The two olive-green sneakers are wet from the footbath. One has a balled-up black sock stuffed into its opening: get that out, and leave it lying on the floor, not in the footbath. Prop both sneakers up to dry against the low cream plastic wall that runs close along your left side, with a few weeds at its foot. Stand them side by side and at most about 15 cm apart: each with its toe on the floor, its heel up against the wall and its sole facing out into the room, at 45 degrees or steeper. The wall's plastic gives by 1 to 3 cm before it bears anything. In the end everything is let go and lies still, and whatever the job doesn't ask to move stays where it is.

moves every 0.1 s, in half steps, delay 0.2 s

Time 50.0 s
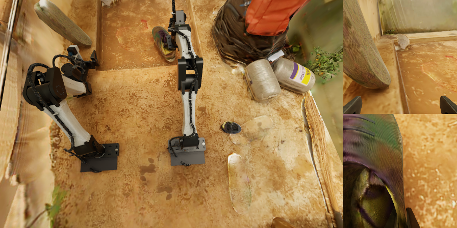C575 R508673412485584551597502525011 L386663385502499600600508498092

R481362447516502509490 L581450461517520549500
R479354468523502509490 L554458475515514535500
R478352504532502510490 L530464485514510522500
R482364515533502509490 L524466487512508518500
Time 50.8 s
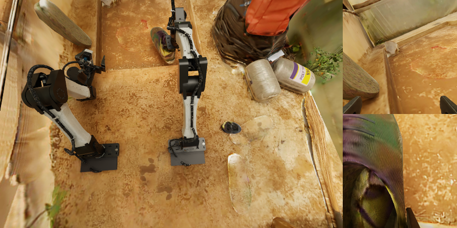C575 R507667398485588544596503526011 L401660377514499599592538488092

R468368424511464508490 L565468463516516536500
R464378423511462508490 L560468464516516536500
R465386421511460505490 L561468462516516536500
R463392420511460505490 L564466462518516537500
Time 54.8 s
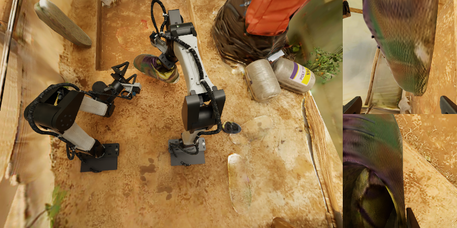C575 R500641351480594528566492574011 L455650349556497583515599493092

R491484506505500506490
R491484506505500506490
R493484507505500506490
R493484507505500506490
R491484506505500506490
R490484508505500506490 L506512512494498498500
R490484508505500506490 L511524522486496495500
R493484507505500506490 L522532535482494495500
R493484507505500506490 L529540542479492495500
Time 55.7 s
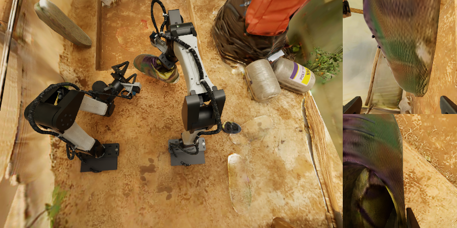C575 R500641351480594528566492574011 L455650351556496583516598493092

R491484506505500506490 L541540546481492496500
R490484508505500506490 L544536548482492497500
R490484508505500506490 L530530533486492500500
R493484507505500506490 L529522521486490502500
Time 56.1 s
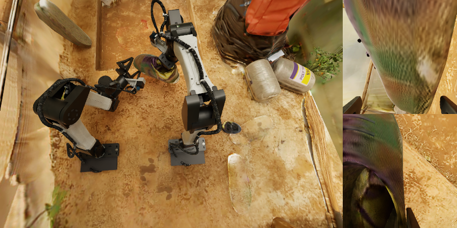C575 R500641351480594528566492574011 L462652358556498582519598489092

R491484506505500506490 L529520511488492504500
R491484506505500506490 L533516509488492504500
R490484508505500506490 L532504500493492503500
R493484507505500506490 L529496493493492503500
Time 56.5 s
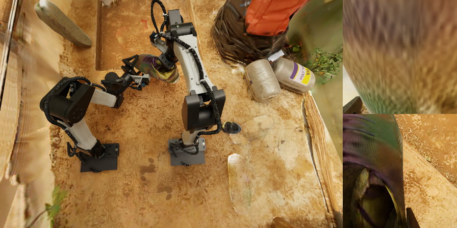C575 R500641351480594528566492574011 L467652361556499583520597488092

R493484507505500506490 L517494490498494503500
R491484506505500506490 L503488492502496504500
R490484508505500506490 L496484495505496503460
R490484508505500506490 L497484493504498505460
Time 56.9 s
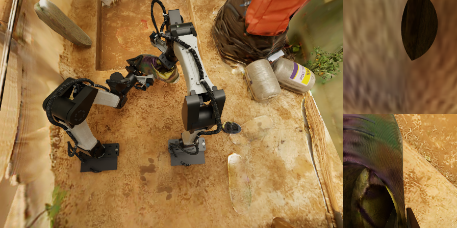C575 R500641351480594528566492574011 L471653360555501583519597486092

R488482511507500507490 L497496493500498507460
R486482512509500509490 L500504493497498508460
R488482514509500509490 L500504493498498506460
R488482514509500509490 L500504493498498506460
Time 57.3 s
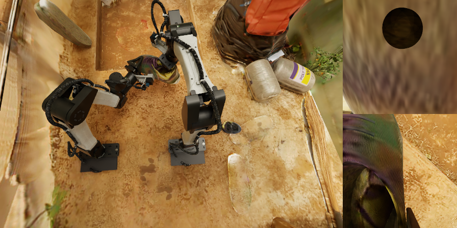C575 R500641350481594527567492574011 L471650360555498583520597489065

R488482514509500509490 L500504493497498508490
R486482512509500509490 L500504493497498508490
R488482514509500509490 L500504493498498506490
R488482514509500509490 L500504493497498508490
R488482514509500509490 L500504493497498508490
R486482512509500509490 L500504493497498508490
R486482512509500509490 L500504493497498508490
R488482514509500509490 L500504493497498508490
R488482514509500509490 L497504493497498505490
R489482512509500509490 L497506493497498505490
R489484512508500506490 L499506494
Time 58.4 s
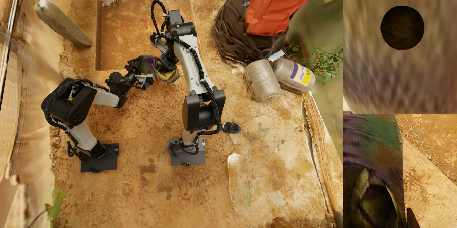C575 R500641350480594527567493574011 L470650360555498583519598489065

R491484513508500506490 L499508494
R491484513508500506490 L500508493
R491484513508500506490 L500508493
R492480511507500505538 L499504494
R493474510504500505538 L499500494
R505464503501500498526 L499492494
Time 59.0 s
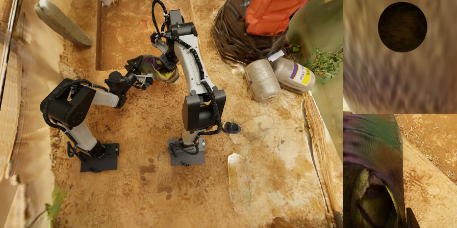C575 R500640351479594527567494574021 L470650360555500583518598489066

R522470489491500491500 L502460497507498493490
R530466472483500486500 L503440500515498489490
R532462461477498484500 L502428501519498487490
R528466461476498486500 L503422502520498485490
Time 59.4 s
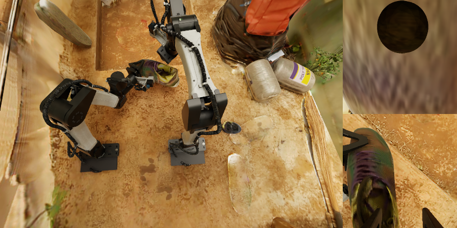C575 R498629355475590536567489573048 L470658359555511583511597480066

R521480463472498488500 L503418502520498485490
R515508464467496491500 L481412516522496479490
R510522468466496493500 L459404530524492473490
R508542474467498491500 L437400541526488470490
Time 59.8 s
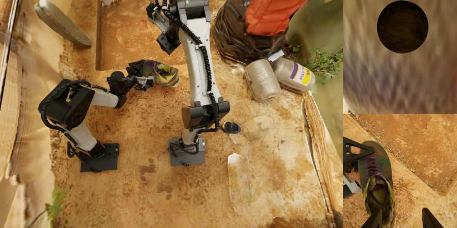C575 R499610353474587542567485573048 L470657359555512583511597479066

R507550480470500491500 L421394547528486464490
R506556485472502490500 L426388546531490463490
R507558490474500492500 L434380542535494461490
R507556493475502490500 L438374540538496460490
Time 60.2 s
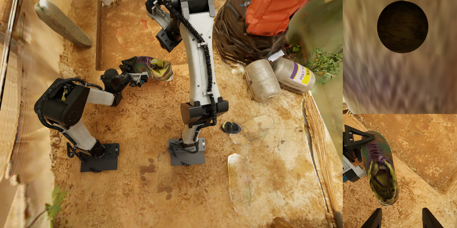C575 R499608351473588540567487573048 L456656365545511588518596479066

R507556493475502490500 L436374538539496462490
R507556493475502490500 L460388526536498466490
R509556494475502490500 L459392523534500465490
R509556494475502490500 L452396523532500464490
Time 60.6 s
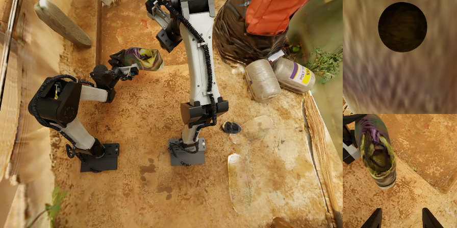C575 R499608351473588540567487573048 L444649371539502592529595486066

R509550494480500491500 L440392529534498463490
R509542494481500492500 L422388531533496457490
R509540494483500493500 L423392529531496456490
R509540494483500493500 L439404521528500456490
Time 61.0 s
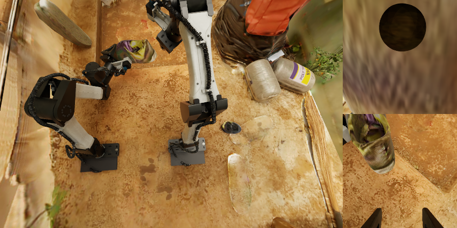C575 R499610351473589537567489573048 L435643375534494594540591491066

R507540493483500493500 L439416521522502454490
R507540493483500493500 L433426522517502451490
R507540493483500493500 L451434517519504459490
R507540493483500493500 L447440519514502456490
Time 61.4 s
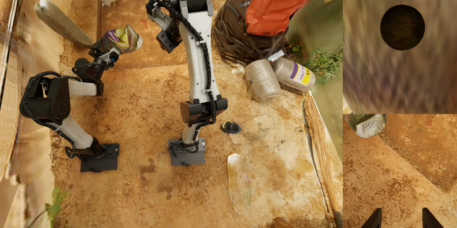C575 R499610351473589537567489573048 L424638379527488595555583495066

R507540493484500491500 L447446519512502452490
R507540493483500493500 L438448522509502445490
R506540495484500491500 L427452524507500444490
R508538496484500491500 L421456522507496441490
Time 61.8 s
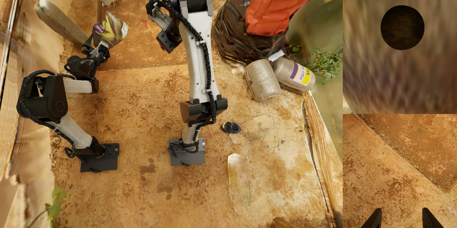C575 R499610350474589537567489574048 L414635381522485596570571496066

R508538496484500491500 L422458521508496440490
R508536496486500492500 L420458517511492439490
R508532496487500494500 L414458515513490440490
R508530496487500494500 L407460511514486442490
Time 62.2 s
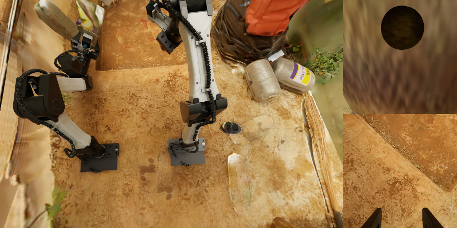C575 R499611350474590536567490574048 L403634384513484598586551497066

R508530496487500494500 L399462508517484441490
R508530496487500494500 L396466502519482442490
R508530496487500494500 L394470499521482446490
R508530496487500494500 L422466499520486461490
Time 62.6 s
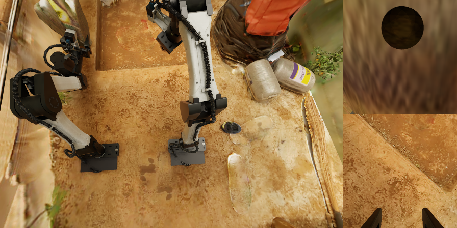C575 R499611350474590535567490574048 L389634385501484599596528503066

R505528496490500493500 L425472499524488466490
R504522498492500494500 L424480500527490468490
R504514498496500495500 L438476501527492475490
R506508499 L444490500528494481490
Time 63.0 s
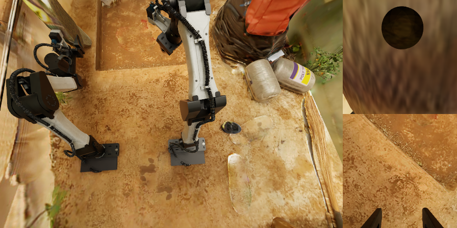C575 R499614350475592532567493574048 L378637385491486599599509510066

R506506499 L454494502532500486490
R504504501 L465486505535502493490
R504502501 L473500500530504492490
R504502501 L484502499529508493490
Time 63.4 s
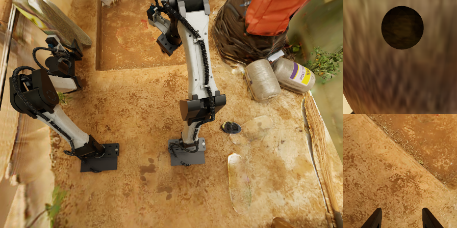C575 R499615350475592531567493574048 L370648385486489598599498514066

R504502501 L496492499531510495490
R504502501 L500502500525510493490
L498512496517508490490
L499520494512508489490
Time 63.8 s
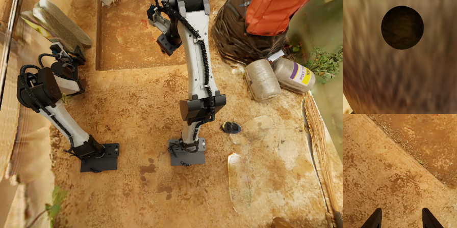C575 R500615350476592531567493574048 L368658386486492599599492513066

L498502496515506493490
L500512493510506490490
L500528490503506485490
L500538490500506483490
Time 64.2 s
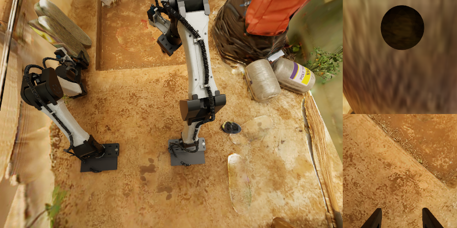C575 R500615350477592531567492574048 L368667385487498599598485512066

L497540490501504481490
L495532494503504482490
L500518497506502492490
L504504498507500500490
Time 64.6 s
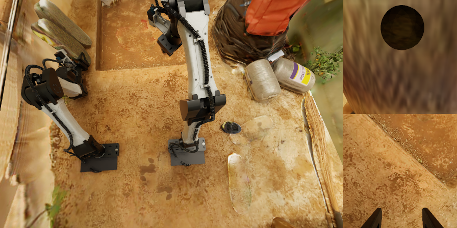C575 R500615350477592531567492574048 L367670384487500599596477513066

L504504498506500502529
L504504498506500502529
L502506497506500502522
L502506497506500502500
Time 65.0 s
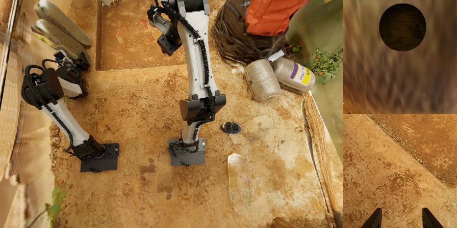C575 R500615350477592531567492574048 L368670384488500599596476512092

L501506498506500502500
L500506497506500502500
L502496480505500506500
L506484463506502509500
L509478438503502510500
L510456424506504512500
L510438424509504509500
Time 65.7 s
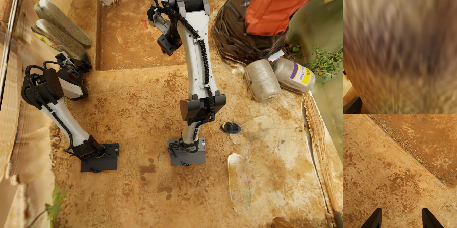C575 R500615350477592531567492574048 L369674380488505599596477513092

L510438434509504509500
L514446446507504507500
L512456462508506506500
L510466468507504505500
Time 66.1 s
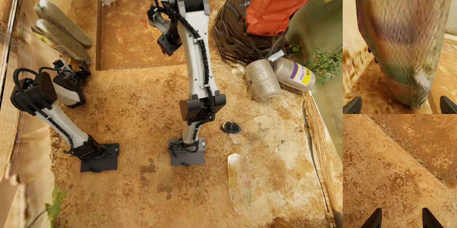C575 R500615350477592531567492574048 L370670368487508599596478514092

L508472471505504503500
L508474471503504502500
L507474476
L506478477502504501500
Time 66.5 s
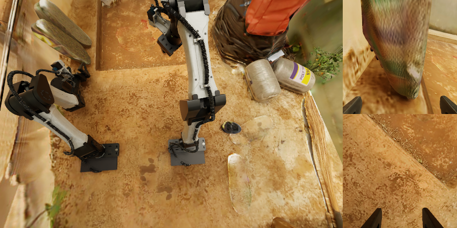C575 R500615350477592531567492574048 L371668364488509599597478514092

L508486479
L505490489501502498500
L503492500505500496500
L502494501
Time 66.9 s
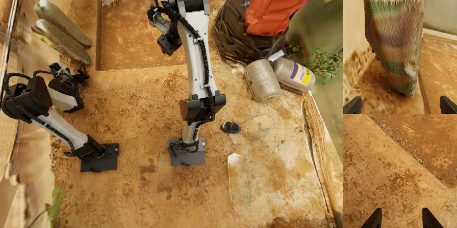C575 R500615350477592531567492574048 L372666362488509599597478514092

L502492501
L500492500
L502492501
L502492501
L502492501
L500492500
L500492500
L500492500
L502492501
